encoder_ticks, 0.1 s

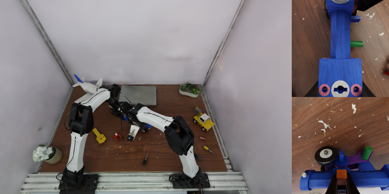R joints 48 116 93 -60 12 -108, 305 -18 83, 25 -5 -97, 41 91 5, 14. L joints -19 134 113 -74 31 97, 387 83 68, -20 -47 -86, -91 41 -1, 52. Camera -120 -53 896, 63 -1 -78, -1 -100 1
2589,3371,3109,1369,2184,820,14,1833,3567,3339,1205,2396,3155,52

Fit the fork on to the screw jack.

2593,3368,3103,1378,2214,831,11,1833,3567,3339,1204,2395,3155,38
